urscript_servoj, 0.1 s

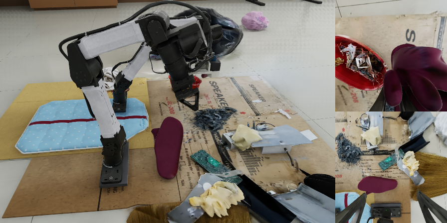R joints -14 78 98 -85 -6 -10, 273 -268 314, 42 1 -91, -2 -100 -2, 92. L joints 13 132 132 -82 -10 -73, 458 353 161, 10 20 -97, 99 -6 9, 18. Camera 132 -910 687, 9 84 -54, 99 -10 0
servoj([-0.2453, 1.3687, 1.7059, -1.4890, -0.1034, -0.1832]) # right
rq_move(0) # right
servoj([0.2227, 2.3039, 2.3058, -1.4288, -0.1665, -1.2778]) # left
rq_move(206) # left

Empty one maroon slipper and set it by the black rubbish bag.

servoj([0.2691, 2.3288, 2.3464, -1.4061, -0.2756, -1.1947]) # left
rq_move(255) # left
